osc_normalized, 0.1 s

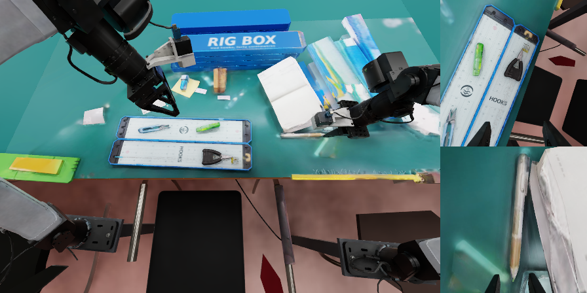R 335 -281 45, 5 35 -94, 98 17 12, 28. L 289 140 208, -13 -48 -87, -84 -41 35, 50. Camera 55 1 551, 38 6 -92, 8 -100 -3

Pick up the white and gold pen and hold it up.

[0.002, 0.000, -0.004, 0.000, 0.000, 0.000, 0.41, -0.002, -0.001, 0.002, 0.004, -0.003, -0.001, -0.07]
